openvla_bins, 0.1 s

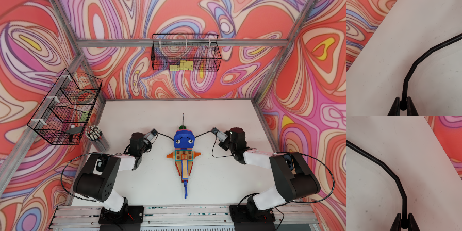R 283 116 959, -18 -27 95, 59 -80 -12, 10. L -168 122 954, 6 -36 93, 66 71 23, 10. Camera 891, 0 -63 -78

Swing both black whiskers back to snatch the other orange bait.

128 128 128 128 128 128 11 128 128 128 128 128 128 11
